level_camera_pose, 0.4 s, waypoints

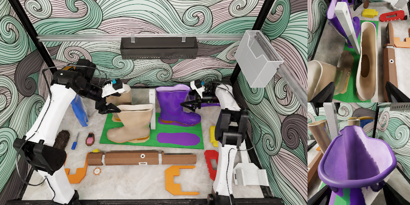R 139 675 593, -98 14 11, 11 -1 99, 82. L -162 578 485, 68 72 16, 11 12 -99, 80. Camera 888, -1 77 64, 100 1 0
R535669398402514511511499599082 L459644371568572516511512401080

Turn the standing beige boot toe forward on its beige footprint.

R535669398402514511511499599083 L464645369570571506501507400079
